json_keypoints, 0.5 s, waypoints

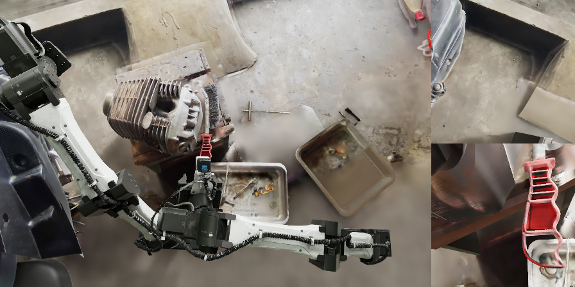R 166 200 62, 70 16 -70, 3 -98 -19, 64. L 416 558 231, 58 41 -70, 65 -75 10, 38. Camera 75 132 880, 22 3 -97, 3 -100 -2
{"right": {"points": [81.7, 180.8, 146.0, 164.3, 241.0, 70.3, 166.7, 158.3, 54.1]}, "left": {"points": [346.0, 508.8, 315.6, 435.0, 536.1, 234.5, 397.2, 579.7, 228.5]}}

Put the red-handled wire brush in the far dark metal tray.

{"right": {"points": [120.8, 165.3, 89.0, 220.9, 226.5, 34.0, 216.5, 132.2, 8.1]}, "left": {"points": [346.2, 508.9, 315.9, 434.9, 536.6, 234.8, 397.7, 579.5, 228.8]}}
